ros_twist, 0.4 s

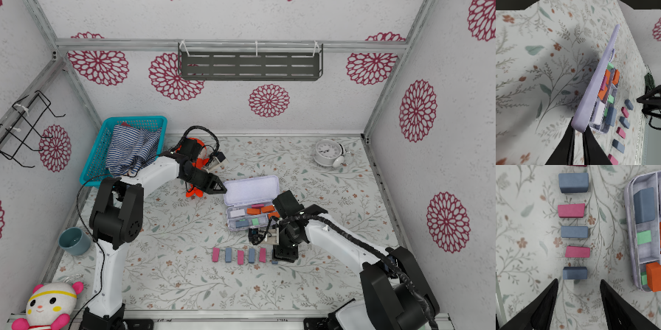R 216 -140 54, 5 30 -95, 100 -7 3, 59. L 431 32 63, 1 -72 -69, -64 -53 55, 11. Camera -111 -50 875, 63 -1 -78, -1 -100 0

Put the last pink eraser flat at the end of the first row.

right_twist: {linear: {x: 0.135, y: 0.033, z: 0.048}, angular: {x: 0.14, y: -0.05, z: -1.02}}
right_gripper: {position: 0.060}
left_twist: {linear: {x: 0.000, y: 0.000, z: 0.000}, angular: {x: 0.00, y: 0.00, z: 0.00}}
left_gripper: {position: 0.006}
